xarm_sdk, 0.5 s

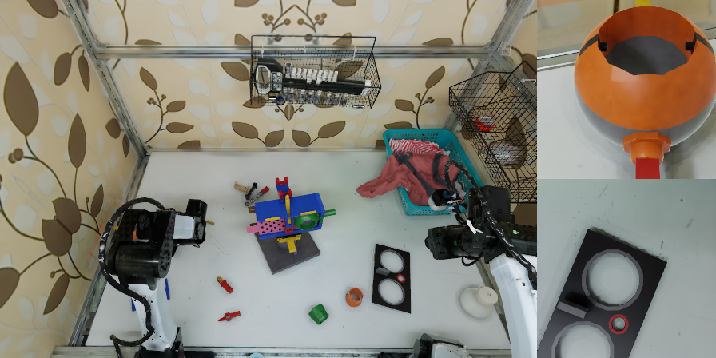R 237 -327 215, 46 7 -89, 13 -99 -1, 19. L 343 432 29, 17 86 -48, 98 -22 -3, 30. Camera -120 54 893, 63 2 -78, 1 -100 -2
right.set_servo_cartesian([236.6, -327.0, 214.9, -179.3, -27.7, 7.1])
right.set_gripper_position(177)
left.set_servo_cartesian([342.5, 432.4, 28.9, -175.9, -61.0, 73.9])
left.set_gripper_position(272)

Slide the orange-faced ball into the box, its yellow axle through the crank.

right.set_servo_cartesian([236.6, -327.0, 214.9, -179.4, -27.8, 7.0])
right.set_gripper_position(173)
left.set_servo_cartesian([352.6, 443.0, 25.4, -179.4, -60.9, 76.5])
left.set_gripper_position(280)
